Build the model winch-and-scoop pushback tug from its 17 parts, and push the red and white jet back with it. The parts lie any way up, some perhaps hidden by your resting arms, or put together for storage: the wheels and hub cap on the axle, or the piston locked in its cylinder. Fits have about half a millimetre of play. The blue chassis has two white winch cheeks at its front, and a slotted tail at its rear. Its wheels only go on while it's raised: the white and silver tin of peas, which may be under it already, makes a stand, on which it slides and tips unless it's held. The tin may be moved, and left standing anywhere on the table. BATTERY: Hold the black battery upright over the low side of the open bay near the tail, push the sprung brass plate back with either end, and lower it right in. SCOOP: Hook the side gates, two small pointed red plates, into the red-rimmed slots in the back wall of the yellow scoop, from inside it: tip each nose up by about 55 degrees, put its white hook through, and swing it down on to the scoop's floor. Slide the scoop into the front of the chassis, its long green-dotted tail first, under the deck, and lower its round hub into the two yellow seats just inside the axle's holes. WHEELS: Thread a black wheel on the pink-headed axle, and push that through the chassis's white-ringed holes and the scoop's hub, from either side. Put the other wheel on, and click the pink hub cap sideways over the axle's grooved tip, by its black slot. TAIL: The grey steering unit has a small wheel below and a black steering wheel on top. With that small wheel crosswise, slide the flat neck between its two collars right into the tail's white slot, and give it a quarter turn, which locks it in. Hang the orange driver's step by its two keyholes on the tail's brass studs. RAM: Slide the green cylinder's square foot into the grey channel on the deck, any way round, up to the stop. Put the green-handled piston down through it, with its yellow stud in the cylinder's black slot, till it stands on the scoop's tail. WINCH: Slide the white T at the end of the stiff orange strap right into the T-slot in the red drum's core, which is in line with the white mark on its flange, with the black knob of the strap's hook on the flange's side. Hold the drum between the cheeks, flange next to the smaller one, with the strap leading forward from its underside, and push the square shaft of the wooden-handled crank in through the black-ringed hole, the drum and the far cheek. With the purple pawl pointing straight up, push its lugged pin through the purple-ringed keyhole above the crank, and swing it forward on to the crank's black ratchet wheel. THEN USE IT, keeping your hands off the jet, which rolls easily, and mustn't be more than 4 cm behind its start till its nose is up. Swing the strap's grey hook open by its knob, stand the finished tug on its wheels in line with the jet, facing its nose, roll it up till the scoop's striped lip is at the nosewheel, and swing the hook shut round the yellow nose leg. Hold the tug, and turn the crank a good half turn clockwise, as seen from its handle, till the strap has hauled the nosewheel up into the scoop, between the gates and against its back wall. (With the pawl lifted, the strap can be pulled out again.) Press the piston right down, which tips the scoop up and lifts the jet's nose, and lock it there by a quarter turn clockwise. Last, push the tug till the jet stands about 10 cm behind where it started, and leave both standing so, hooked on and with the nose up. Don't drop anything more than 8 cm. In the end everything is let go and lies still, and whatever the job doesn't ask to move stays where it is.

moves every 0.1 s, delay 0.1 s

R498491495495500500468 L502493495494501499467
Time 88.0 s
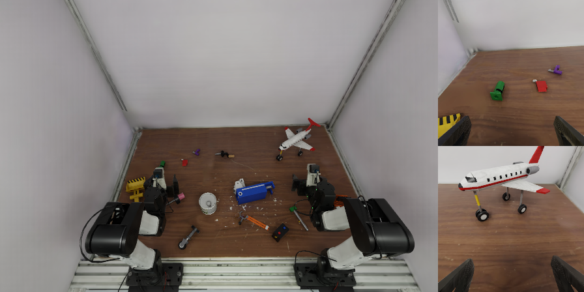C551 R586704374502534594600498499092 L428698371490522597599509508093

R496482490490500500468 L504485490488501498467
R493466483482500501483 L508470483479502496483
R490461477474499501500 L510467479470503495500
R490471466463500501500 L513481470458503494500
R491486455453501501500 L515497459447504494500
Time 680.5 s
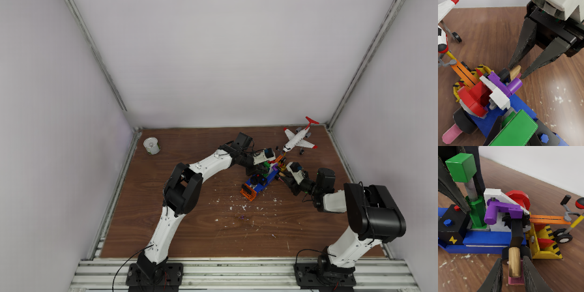C551 R562707375437538567571492570026 L545699377580561499498501400022

R499502505 L499502499
R500502503 L499502499
R501501502501500500495 L499502499
R501501502500500500495 L500502499
R501502501500500500492 L500502499
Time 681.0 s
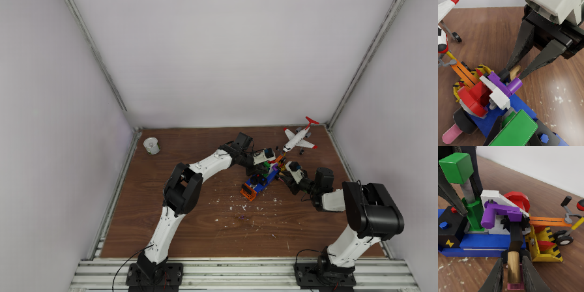C551 R562707377437538568571492570022 L545699377580561499498501400022

R501502501500500500492 L499502499
R501502500500500500492 L500502499
R501501500500500500493 L500502499
R501500500500500500495
R500500500500500500495
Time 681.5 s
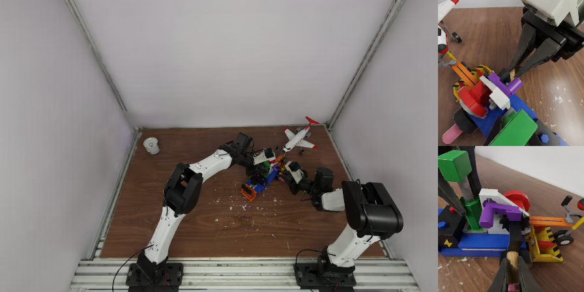C551 R562708377437538568571492570013 L545699377580561499498501400022

R500500500500499500495
R500500500500499500506 L499502499
hold
hold
hold
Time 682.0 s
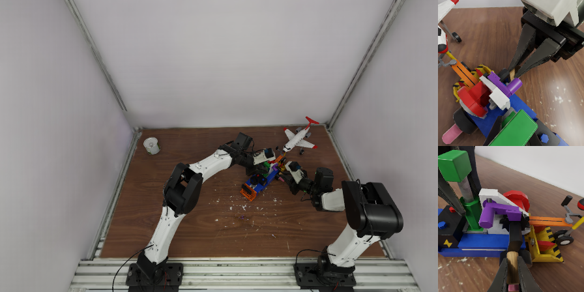C551 R562708377437538568571492570013 L545699377580561499498501400022

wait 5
R499499498
R499499496
R498498494
R497497492
R495495490
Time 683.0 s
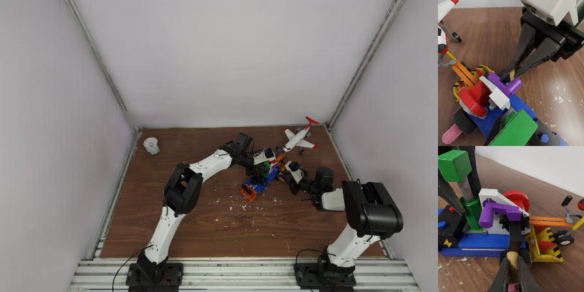C551 R562708377437538567570492571013 L545699377580561499498501400022

R493494489
R493491489
R493490490
R494488491
R495486493
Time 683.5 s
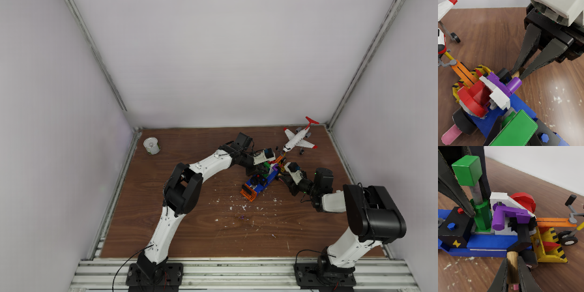C551 R560707374436539566570493571013 L545699377580560498497500400022

R497485494
R498485496
R499484497
R501483499
R501483500
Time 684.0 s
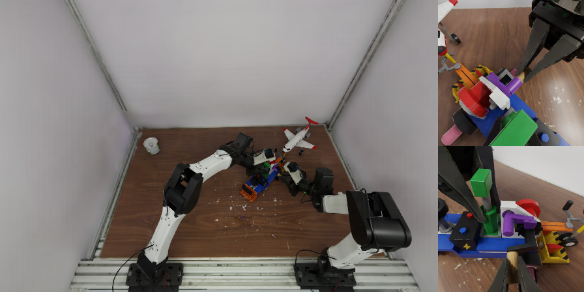C551 R559704373436540565569494572013 L545699376580560498497500400022

R501483502503502500500 L499501502
R501484503503502500500 L498501502
R501485503504501500500 L498501503
R501485503504501500500 L498501503
R501485504505501500500 L498501503
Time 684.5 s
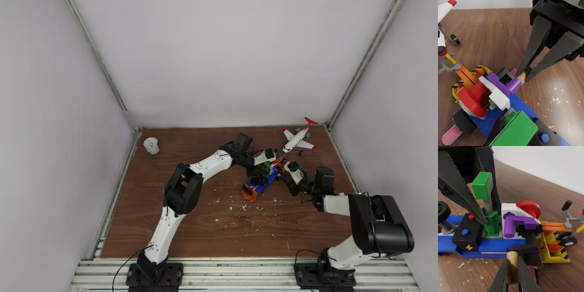C551 R559703372436541565570495572013 L545699376580560497497500400022

R501485504505501500500 L498501503
R501486504505501500500 L498501503
R502488504504501500500 L498501503
R502493504503501500500 L498501502
R502497504 L499501502
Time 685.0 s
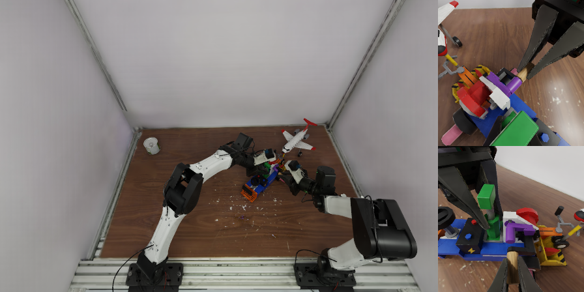C551 R558700372436539566570493572013 L545699376580560497497500400022

R501498503 L499501502
R501499503 L499501502
R500499503 L499501502
R500499503 L499501502
R500500502
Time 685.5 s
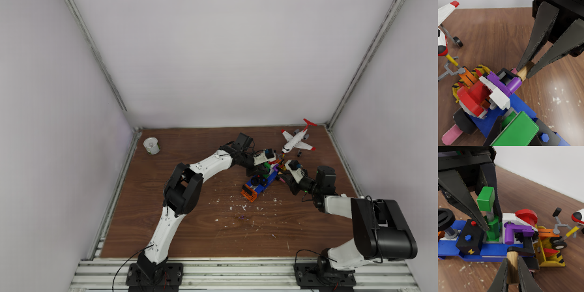C551 R559699372436538566570493571013 L545699376580560498497500400022

hold
hold
hold
hold
hold
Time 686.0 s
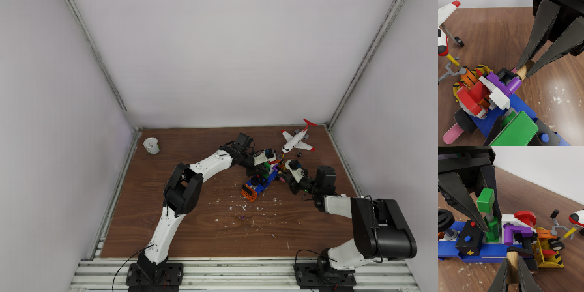C551 R559699373436538567570492571013 L545699376580561498498500400022

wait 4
R502500500
R503498501
R504496502
R505494502
R507493503
R508493504
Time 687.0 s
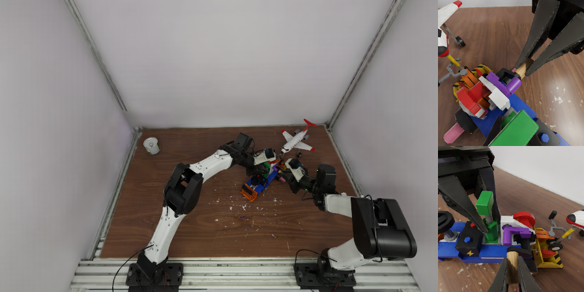C551 R559698374435538566569493572013 L545699377579561499498501400022

R509494505
R509495505
R510497506
R508501503
R506503502
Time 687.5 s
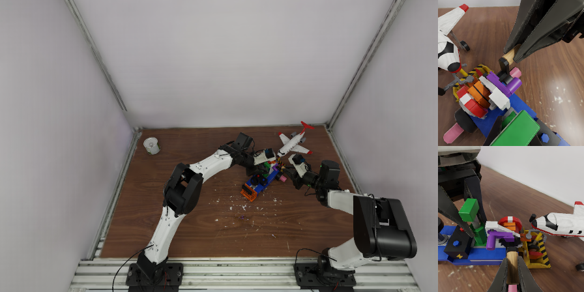C551 R562696377437537568571492570013 L545699377579561499498501400022

R506503502
R505503501
R505504501
R505505501
R505505501
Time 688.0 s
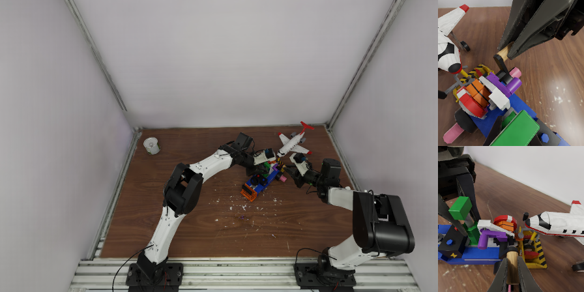C551 R564696379436537567570492571013 L545699377579561499498501400022

R505505501
R505505501
R505505501
R504505500
R504504499
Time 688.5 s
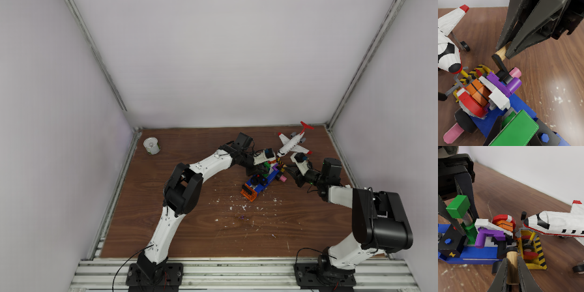C551 R565697380434537566569493572013 L545699377579561499498501400022

R504504499
R504504499
R504504499
R504504499
R503504499
R503504499
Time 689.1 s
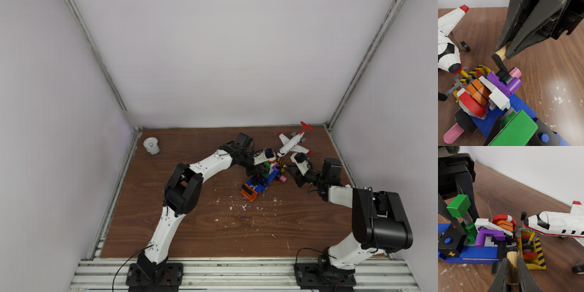C551 R565697380434537566569492572013 L545699377580561499498501400022

R503504499
R503504499
R503504499
R502504499
R502504499
R502504499
R502503499
R501503499
R501503499
R500503499
R500503499
R500503499
R500502499
R500502499
R500502499
R500502499
R500502499
R500502499
R501502500499500500490
R501501501
R501501501500500500515 L500500500500500500514
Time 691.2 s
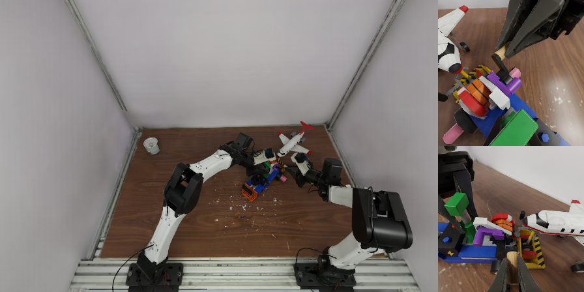C551 R565697380435537566569492572013 L545699377580560498498501400022

R501501501500500500515 L500500500500500500512
R500500501500499500512 L500500500500500500510
R493497499501496501500 L503497504
R490494498502495502500 L503496505503500498500
R491493499503495502500 L503496505503500498500
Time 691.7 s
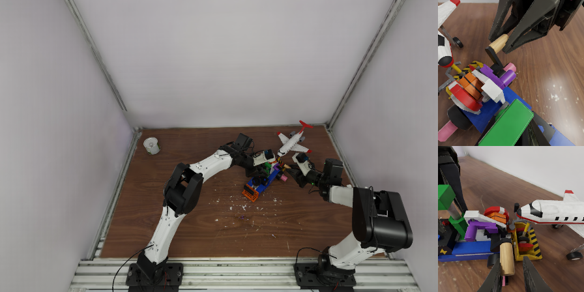C551 R568699380439540568572493569026 L544700375579562497497498400033

R491493499503495502500 L503496505503500498500
R492493499503495501500 L503496504503500498500
R493493499503496501500 L503496504503500498500
R494494500503497501500 L503496504
R495496499502497501500 L502497503
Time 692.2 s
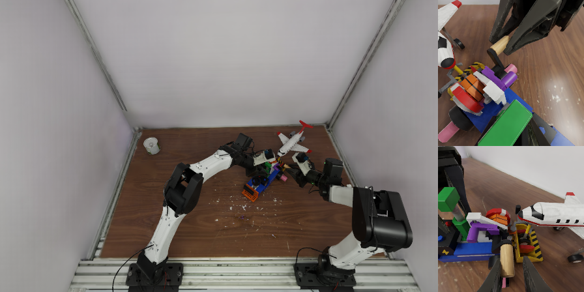C551 R568698380437539568571493570026 L545700376579561497497499400033

R497497499 L501498502
L501498501
hold
hold
hold
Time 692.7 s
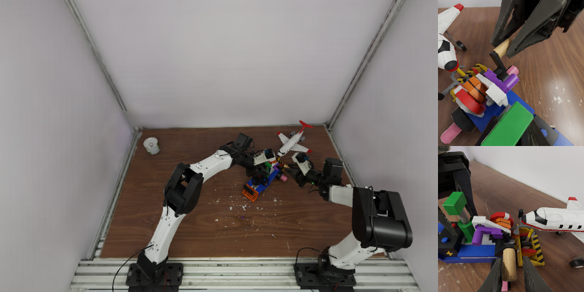C551 R566697380435537567569493572026 L545700376580560498497500400033

R502500499 L497497501
R504499497 L493494501
R507498494 L487490500
R509497491 L481485498
R512495488 L470477498
R513493486 L462465498500498500500
R509491482496500498500 L452456494501494498500
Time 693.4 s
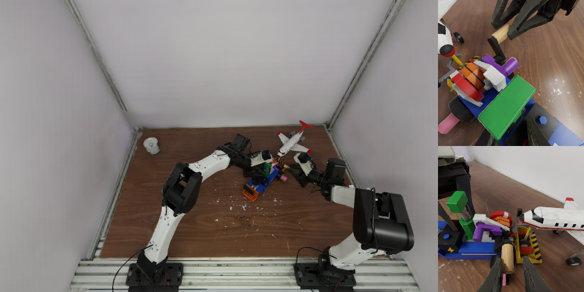C551 R569695379435536567569491572026 L539701377578563497498498400033

R506491478492500496500 L446453489502491498500
R499485475486501491500 L439459483502487497500
R495480474482503486500 L438462484503483497500
R492482473476505482500 L435467485503479497500
R487489469471505481500 L435469489504477498500
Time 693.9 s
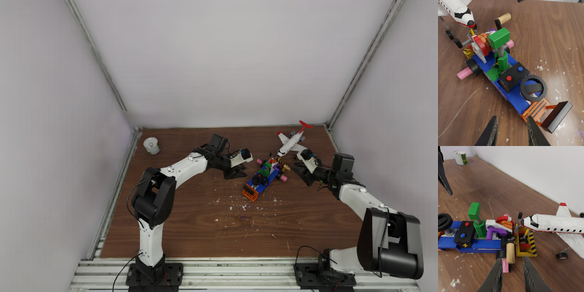C551 R568685374438545565568488573026 L517692369578562507511497401033

R484501474466507479500 L435470491504476498500
R482507478464508477500 L435472491504476499500
R480510486464509476500 L444477492503479499500
R482513491463511475500 L453481493502482500500
R486517494466512475500 L471488497501488500500
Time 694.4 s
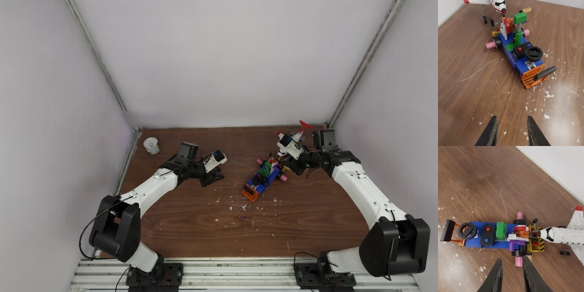C551 R554674373452574548564492577026 L493683363574561529537499407033

R491517494470512477500 L484494498500493500500
R497519493474511480500 L491498498500496501500
R500519494478510482500 L493499498500496501500
R503518494482508485500 L493498499500496501500
R503516493485507488500 L493497499500496501500
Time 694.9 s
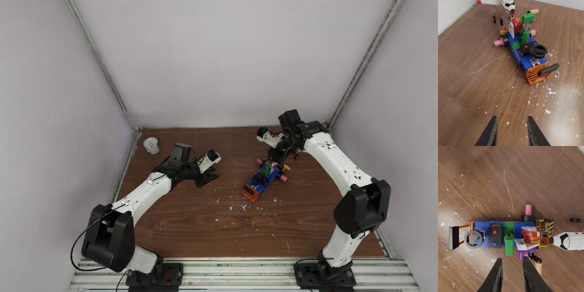C551 R543677378474593527567497574026 L488682363572560533542500409033

R507512491489506491500 L495495499
R510509490492505493500 L496496499
R510507490494504494500 L497499499
R509505492495503495500 L498502499
R508505493496503496500 L499503499
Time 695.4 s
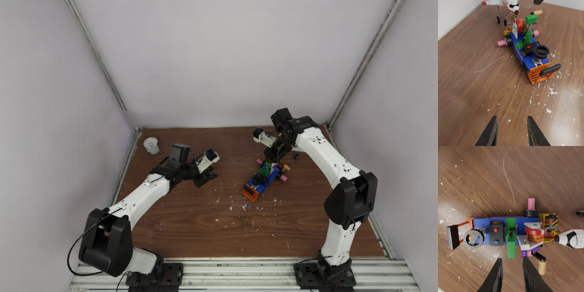C551 R543678378479595521569499573026 L487680363571560536544501410033

R507505494496503496500 L500502499
R506506494496502497500
R504505496497502498500
R502503498
hold
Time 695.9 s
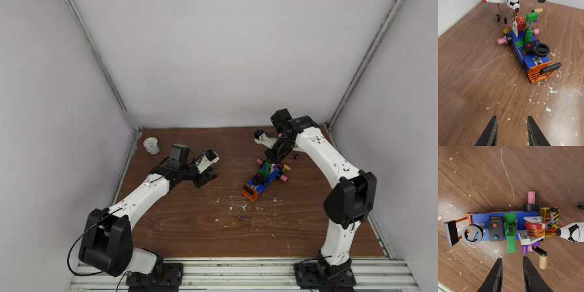C551 R545679376483597519570499571026 L487681363571561536545500411033

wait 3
R499503500500498500500
R498506501
R497512502499496501500
R496517503499495502500
R495520504499494502500
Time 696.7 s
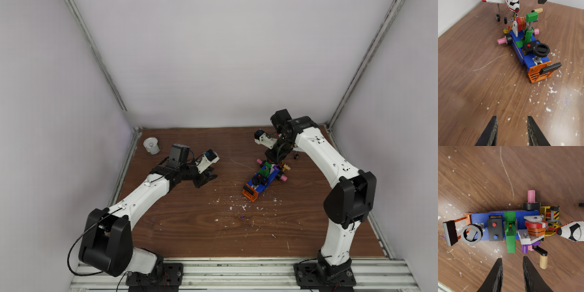C551 R545680376483597518570499571026 L487681363571561536545500411033

R495518504500495502500
R495514505501496502500
R495511505501497502500
R495511505501497503500
R495511504501497502500
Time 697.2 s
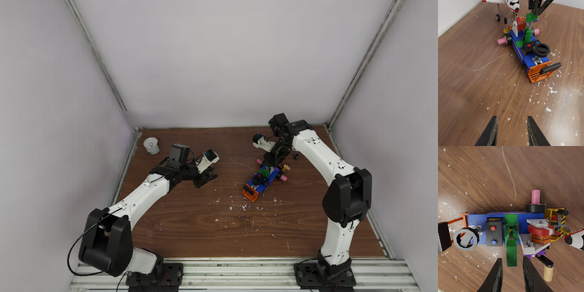C551 R545686377483597516569500573026 L487681363571561536545500411033

R495511503500497502500
R495509503501497502500
R496507502501497502500
R496505501500497502500
R496502501501498502500
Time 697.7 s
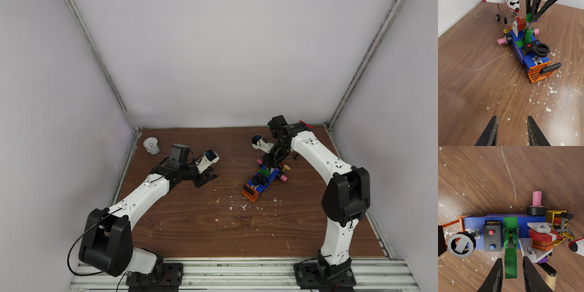C551 R544689378483597516568500573026 L487681363571561536545500411033

R496502501501498502500
R496502501501498502500
R497501500
R498500500
hold
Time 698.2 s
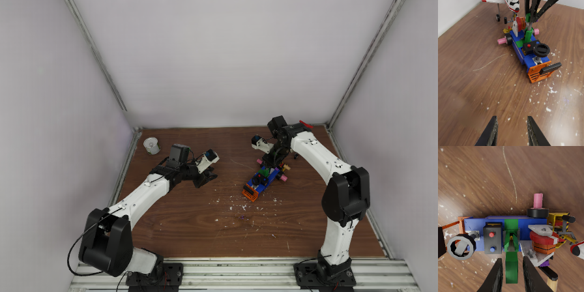C551 R543690378481597517567501574026 L487681363571561536545500411033

hold
hold
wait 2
R500499500500500500494
R500499500500500500494
R500499500500500500488
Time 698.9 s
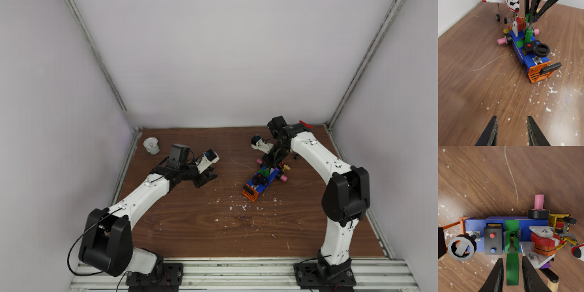C551 R543690378480597516567501574021 L487681363571561536545500411033

R500499499500500500489
R500499500500500500491
R500499500500500500493
R500499500500500500495
R500499500500500500495
